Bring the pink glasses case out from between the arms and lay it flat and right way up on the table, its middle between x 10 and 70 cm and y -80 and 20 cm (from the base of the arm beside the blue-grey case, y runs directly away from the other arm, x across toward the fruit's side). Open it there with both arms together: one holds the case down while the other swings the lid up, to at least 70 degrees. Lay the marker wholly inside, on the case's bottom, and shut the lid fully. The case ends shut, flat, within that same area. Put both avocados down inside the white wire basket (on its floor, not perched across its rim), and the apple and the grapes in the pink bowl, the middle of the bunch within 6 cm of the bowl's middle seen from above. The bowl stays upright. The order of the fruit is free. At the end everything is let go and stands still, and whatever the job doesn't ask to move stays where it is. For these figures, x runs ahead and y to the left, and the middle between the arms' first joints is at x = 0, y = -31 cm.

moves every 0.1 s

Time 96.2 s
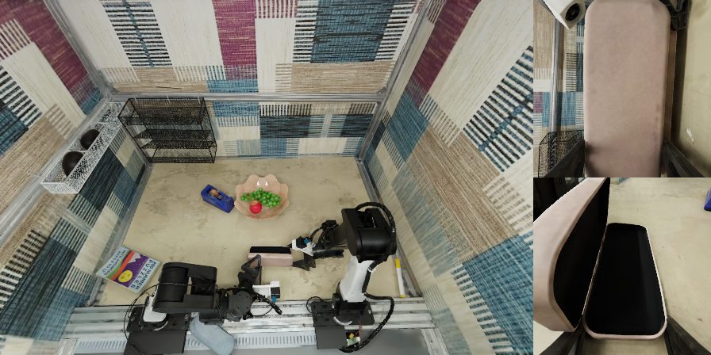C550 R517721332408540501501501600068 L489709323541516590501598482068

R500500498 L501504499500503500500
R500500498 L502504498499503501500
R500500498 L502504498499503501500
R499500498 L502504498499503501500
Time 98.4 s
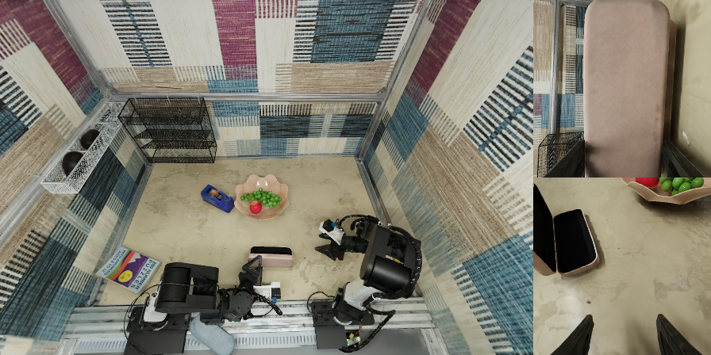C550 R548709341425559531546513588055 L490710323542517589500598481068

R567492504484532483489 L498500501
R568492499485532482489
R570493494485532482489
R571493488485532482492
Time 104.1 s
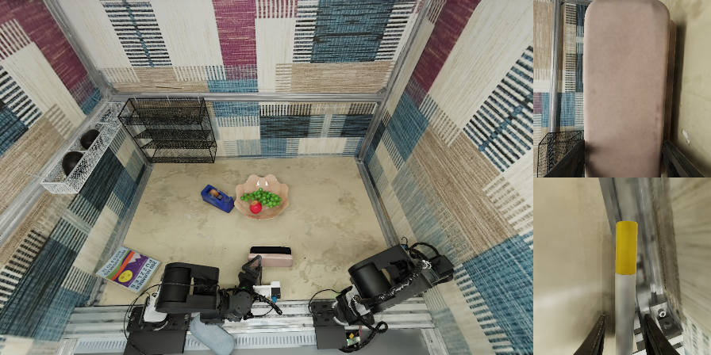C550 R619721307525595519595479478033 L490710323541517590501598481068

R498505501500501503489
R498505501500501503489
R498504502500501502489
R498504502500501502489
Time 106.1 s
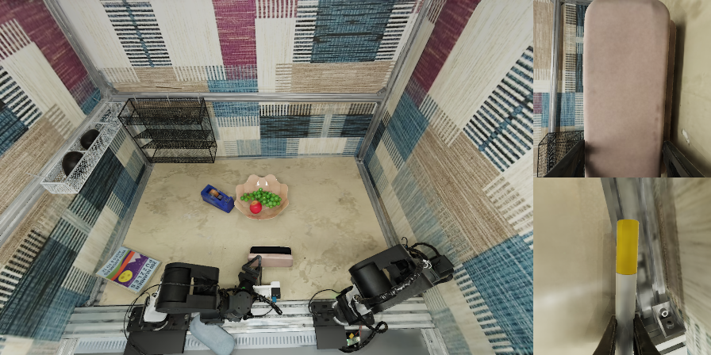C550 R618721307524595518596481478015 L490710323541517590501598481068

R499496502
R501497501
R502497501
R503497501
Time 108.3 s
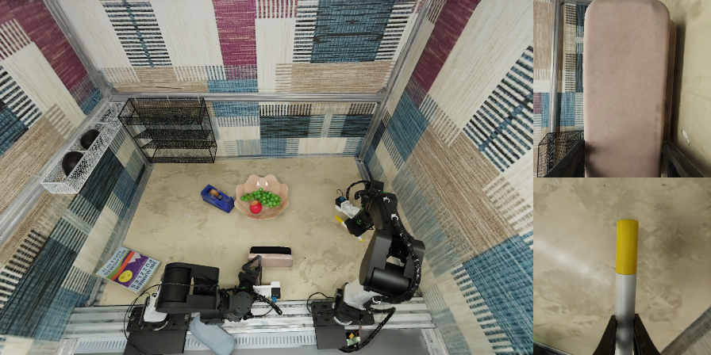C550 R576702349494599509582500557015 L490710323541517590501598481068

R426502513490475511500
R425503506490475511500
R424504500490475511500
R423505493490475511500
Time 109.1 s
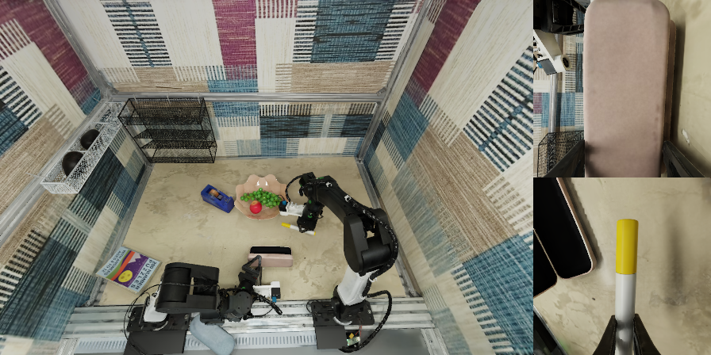C550 R528703350480597486536521591015 L490710323541517590501598481068

R436509467490477510500
R446510468491479509500
R453510470491482508500
R463509476493485507500
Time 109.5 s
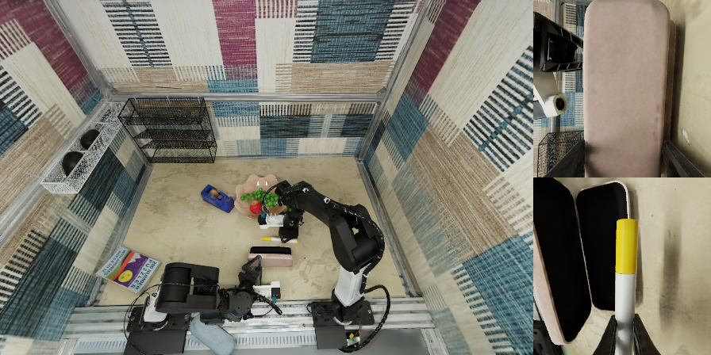C550 R511706340479594474513529595015 L490710323541517590501598481068

R469509480494488507500
R477507486495491506500
R483506490496494505500
R489506494496496504500
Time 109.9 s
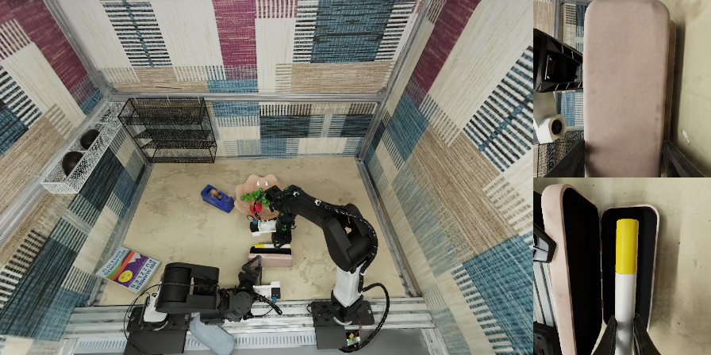C550 R505707336479593470504531595015 L490710323541517590501598481068

R492504497497497504500
R494504498497498504500
R494504498497498503500
R494504498497498503500
R495504498497498503500
R495504498497498503500
R495504498497498503500
R495504498497498503500
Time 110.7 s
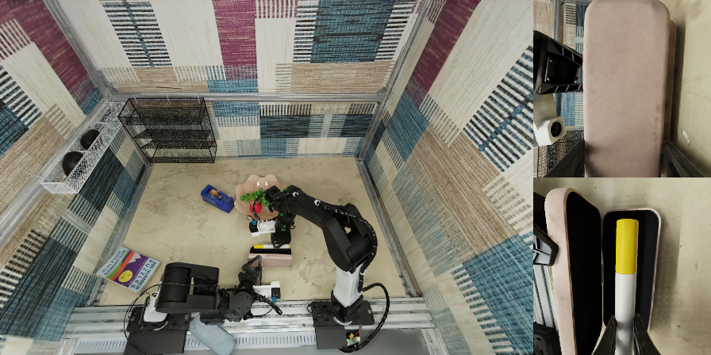C550 R505707336478593470503532595015 L490710323541517590501598481068

R495504498497499503500
R496503499498499503500
R497501499
R498500499
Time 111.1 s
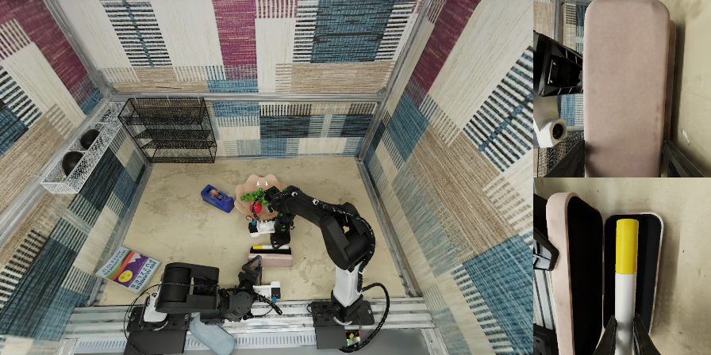C550 R504708336477592468502533594015 L490710323541517590501598481068

R499501499
R499501499
hold
R499504499
R499508499499501500500
R500516498
R501523496498503500500
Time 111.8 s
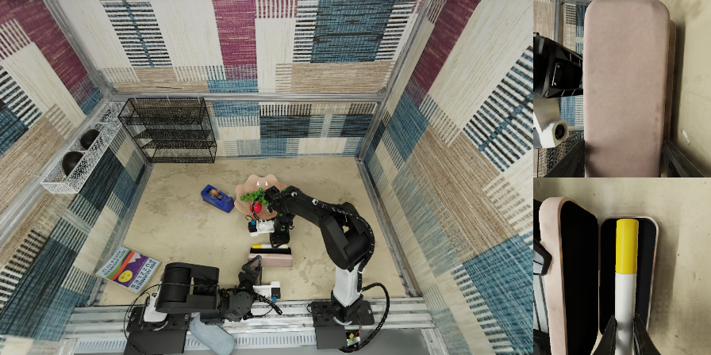C550 R503709336476592469502532595015 L490710323541517590501598481068

R502528494497503500500
R501528494498503500500
R499525496499503500500
R499524496
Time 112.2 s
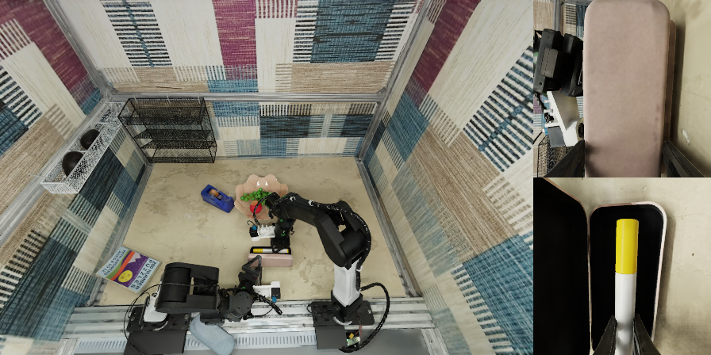C550 R504717335476592469503533594015 L490710323541517590501598481068

R499517497
R500511496
R500506497498502500514
R501505495498501500511
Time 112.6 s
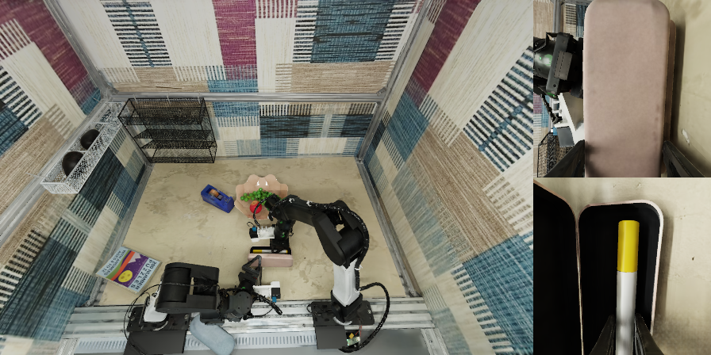C550 R503719336475592470503532595023 L490710323541517590501598481068

R501505494498501499507
R502505494
R502505494497501499500
R503505494497502499500
R503505494497502499500
R503505494497502499500
R503500495497502499500
R503496495497502499500
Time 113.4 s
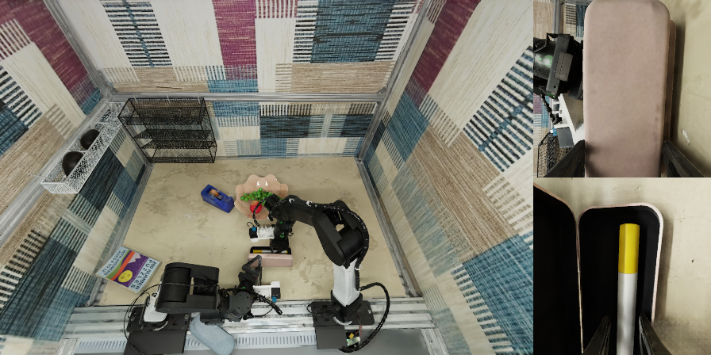C550 R503719336475592470503532595027 L490710323541517590501598481068

R503484498
R504473501
R510462513500501499500
R517456521502501499500
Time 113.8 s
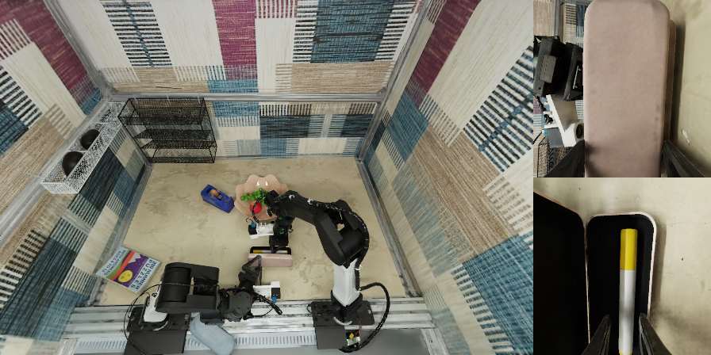C550 R503713338475592469504533594027 L490710323541517590501598481068

R530458531504500498500
R539462535505498497500
R542470534506497495500
R541476530505496494500
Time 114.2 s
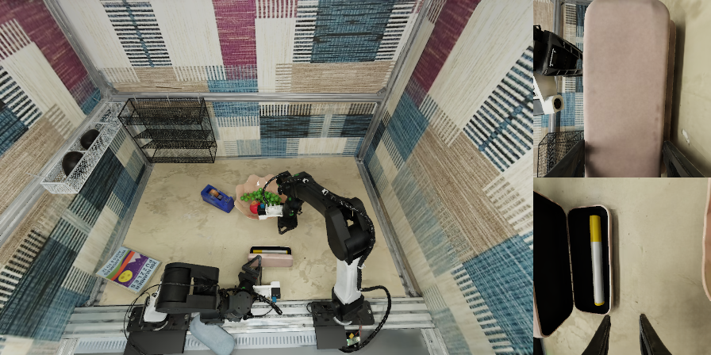C550 R512702352472593477507525596027 L490710323541517590501598481068

R535485522503495494500
R530490517501495494500
R523495510500496494500
R519497505499496495500
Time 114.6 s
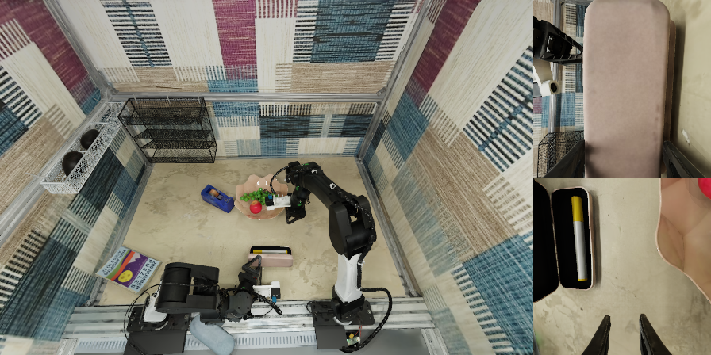C550 R518698359475595480506522597027 L490710323541517590501598481068

R514499501499497496500
R511500499499498496500
R509500498499499496500
R508500498499499496500
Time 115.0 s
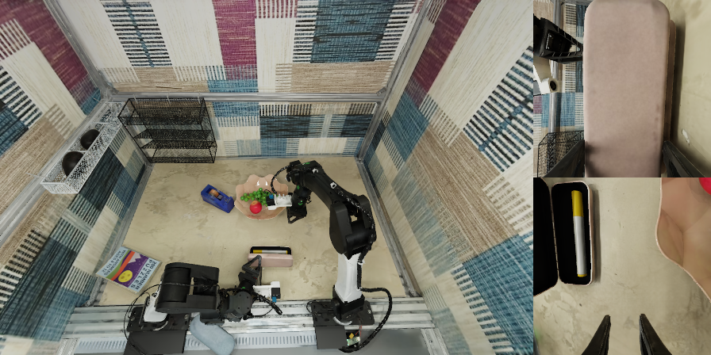C550 R519698359476595480504522598027 L490710323541517590501598481068

R507500498499499497500
R507500499499499497500
R507500499499499497500
R507500499499499497500
R507500499499499497500
R507500499499499497500
R506500499499500497500
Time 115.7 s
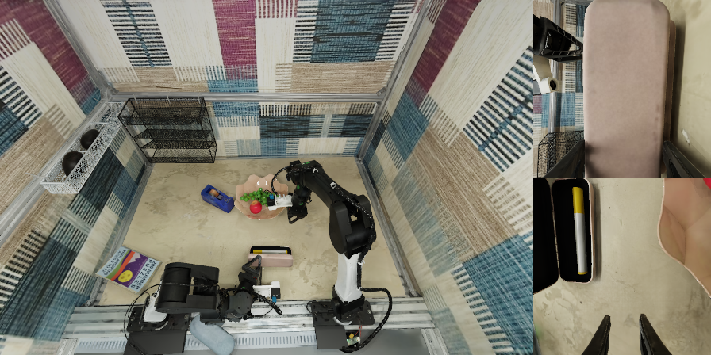C550 R520698359477595479504522597027 L490710323541517590501598481068

R505501499
R503501500
hold
hold
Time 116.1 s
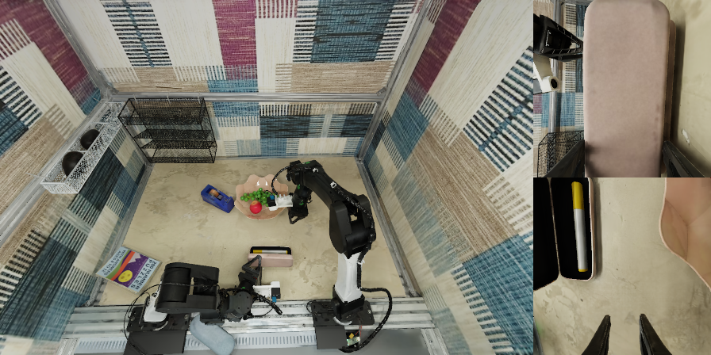C550 R521698359479595479504523597027 L490710323541517590501598481068

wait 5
L500501502492500500500
L500501505485500500500
L500503506479500500500
L500507508475499500500
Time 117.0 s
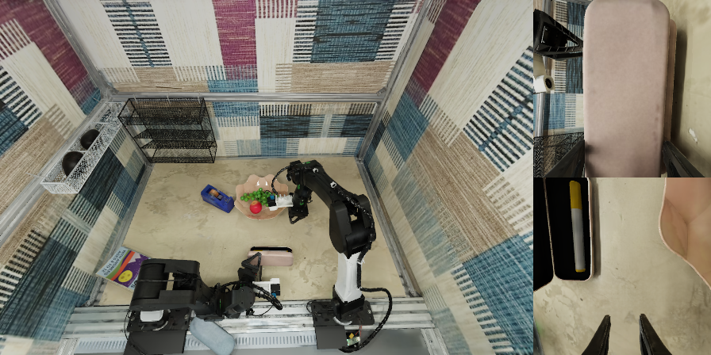C550 R521698359479595479504523597027 L490707325542527587502595469068

L500514506473499502500
L500517505472500503500
L499519503471501503500
L498519503471501503500
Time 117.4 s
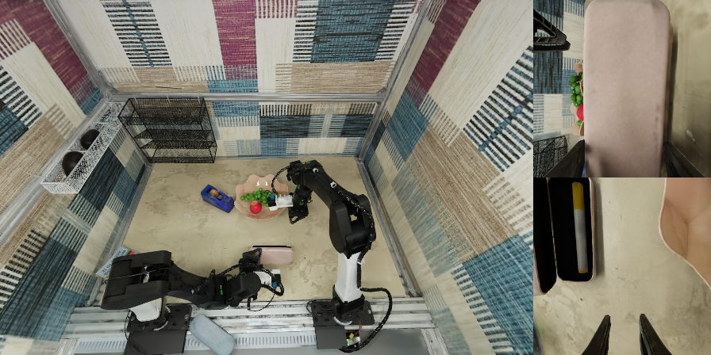C550 R521698359479595479504523597027 L490709327542548577501585447068

L498517503471500502500
L499515502471500502500
L499514501471500502500
L499516500470500502500
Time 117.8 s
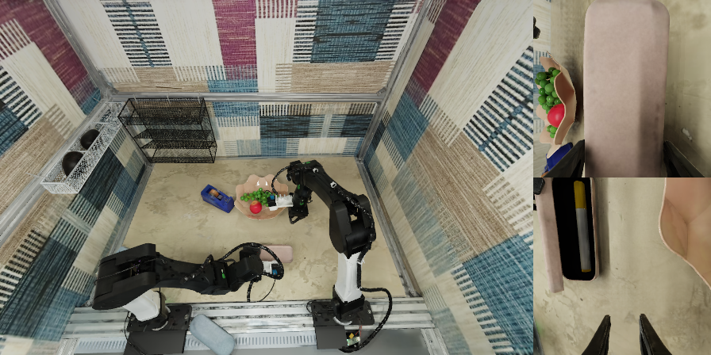C550 R521698359479595479504523597027 L490711330541566563501568427068

L498517499470501502500
L498517498470501502500
L497518497470501502500
L497519496470501503500
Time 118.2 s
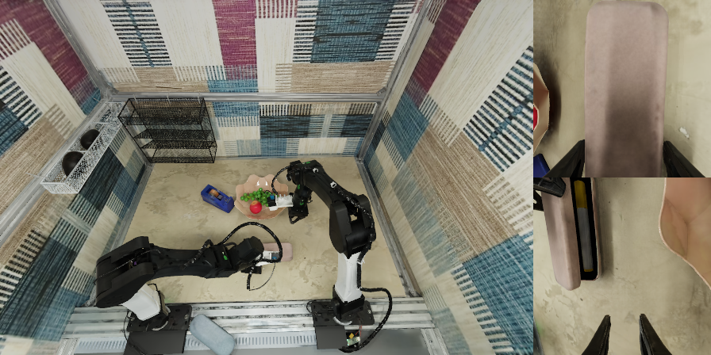C550 R521698359479595479504523597027 L490712332541580544503547412068

L498519494470502503500
L498520494470502503500
L498520493469502503500
L497520492469502503500
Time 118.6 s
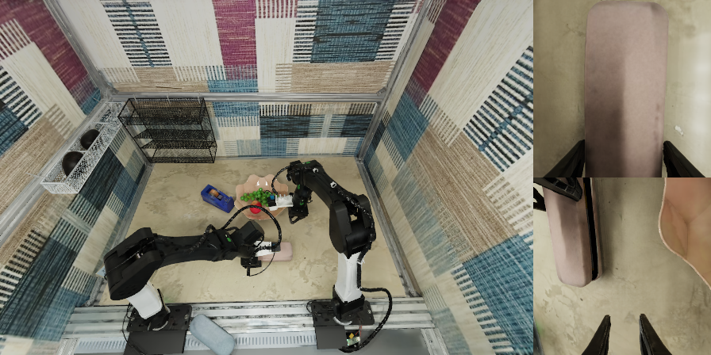C550 R521698359479595479504523597027 L490714334540589522503523403068

L497520491469502503500
L497520490469502503500
L497518489476503503500
L497517488483503503500
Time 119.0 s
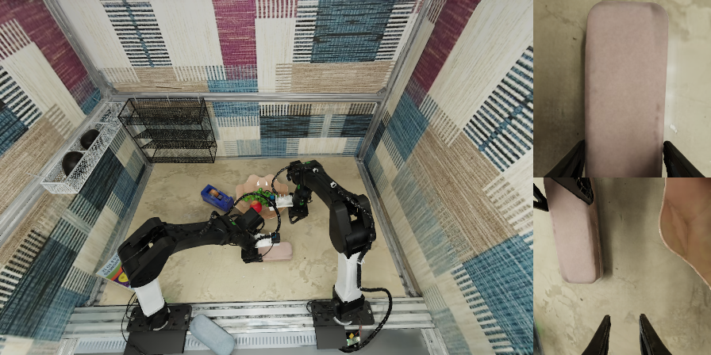C550 R521698359479595479504523597027 L490716335540591501504499400068

L497516488489504503500
L497516488491504503500
L497512488495503503522
L497508488499503503522
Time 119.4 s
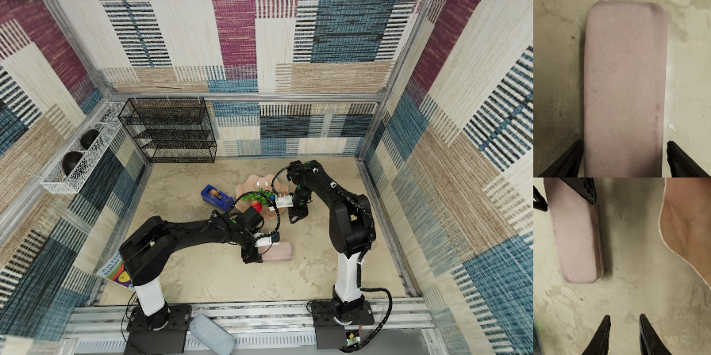C550 R521698359479595479504523597027 L490716334540592499504497400082

L497505489500503503514
L498501491501503503500
L498494496502502501500
L495489498
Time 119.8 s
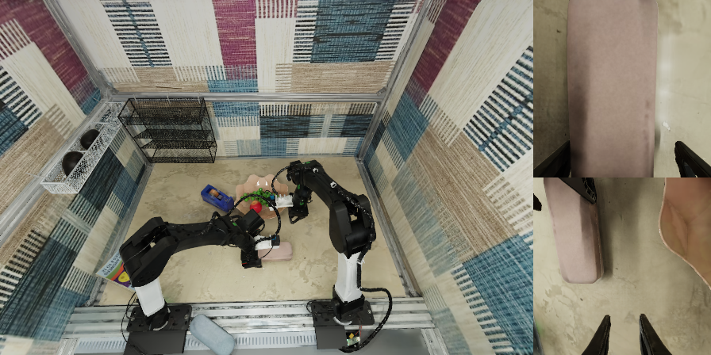C550 R521698359479595479504523597027 L490717332539592498502497400089

L491480497
L486474496
L476467492
L469463489
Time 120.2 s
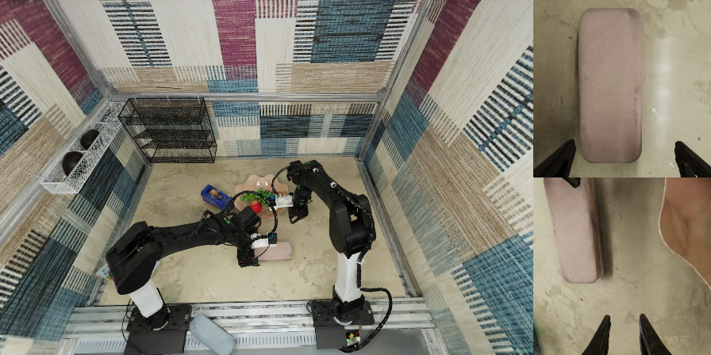C550 R521698359479595479504523597027 L487708331540592500502499400089

L460463483499502503500
L453467475498502503500
L458479474497502504500
L466487477496502504500
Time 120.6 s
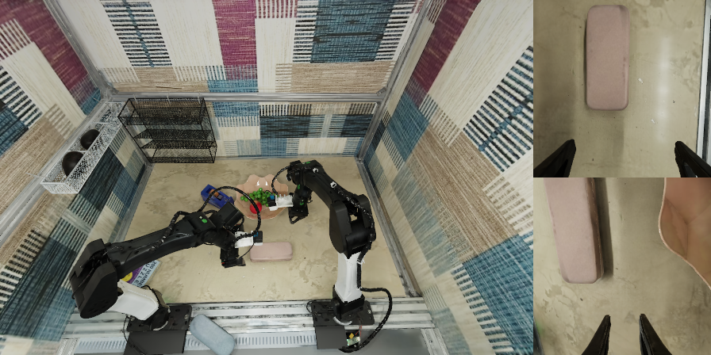C550 R521698359479595479504523597027 L475695327541591503503501400089

L480497486496503504500
L488503490496503504500
L493505493496502503500
L496504495497502502500
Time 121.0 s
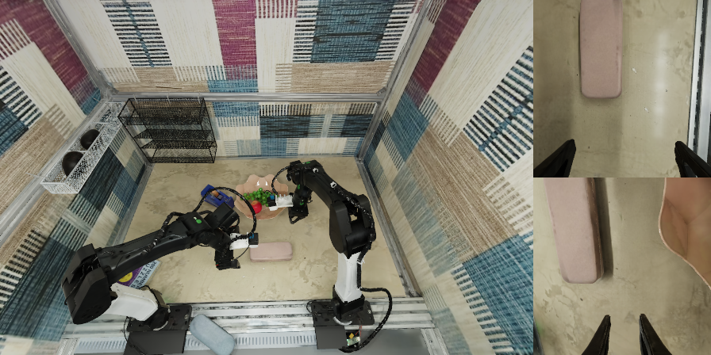C550 R521698359479595479504523597027 L472694325539592501502500400089

L497504496497502501500
L497503496498502501500
L497503497498502501500
L498503497498502501500
L498503497498502501500
L498503497498502501500
L498503497498502501500
L498503497498502501500
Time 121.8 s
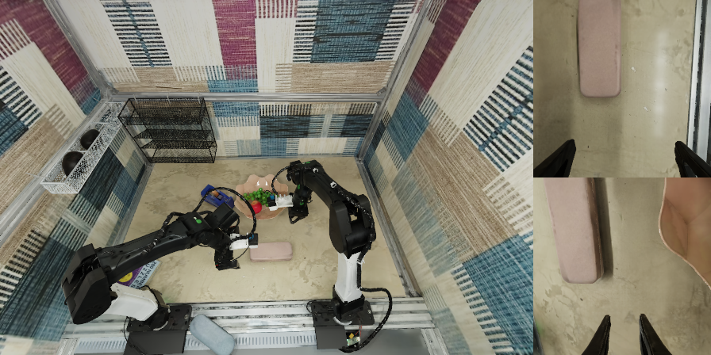C550 R521698359479595479504523597027 L472694324539592500502500400089

L498503497
L499503498
L499502499
L500502499
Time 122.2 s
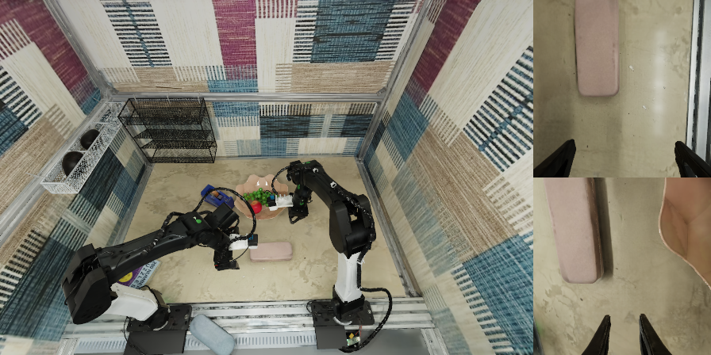C550 R521698359479595479504523597027 L471694324538592499501499400089

L500502499
L500502499
L500502499
L500502499
L500502499
L500502500
L500502500
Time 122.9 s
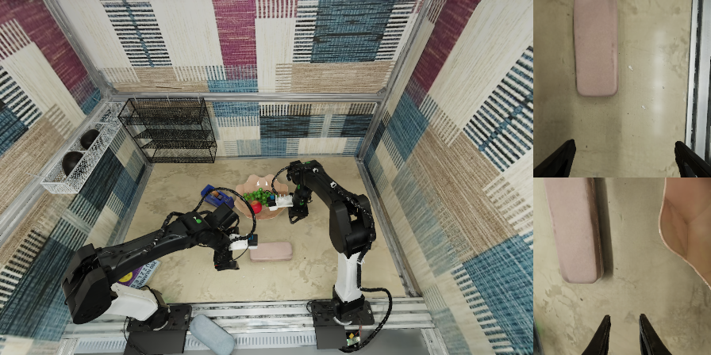C550 R521698359479595479504523597027 L471695324538592499500499400089

L500502500
hold
hold
hold
